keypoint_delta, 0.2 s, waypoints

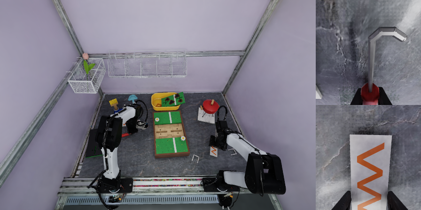R 379 854 352, 8 98 20, 95 -1 -31, 45. L -203 851 442, -25 96 -11, 31 -2 -95, 20. Camera 877, -1 77 64, 100 1 0

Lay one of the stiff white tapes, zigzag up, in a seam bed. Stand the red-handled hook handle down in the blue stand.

R470458516486498485471500530 L481438516546512567544502543
